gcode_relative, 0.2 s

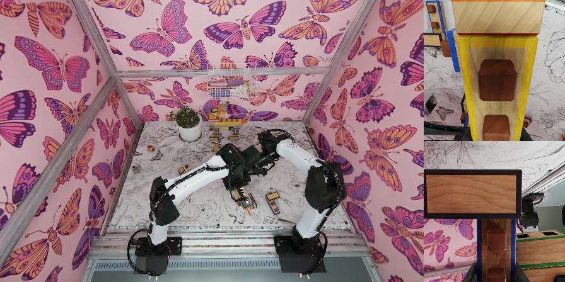R 276 -72 167, -26 79 -55, -97 -23 12, 31. L 197 -43 192, 5 -19 -98, -29 94 -19, 31. Camera -121 59 908, 62 1 -79, -1 -100 -2

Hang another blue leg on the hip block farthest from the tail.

T1 G91 G1 X-1.3 Y4.0 Z-0.9 A0.0 B-0.1 C0.2 S0.0
T2 G91 G1 X-0.2 Y0.2 Z-0.7 A-0.1 B-0.1 C0.1 S0.0
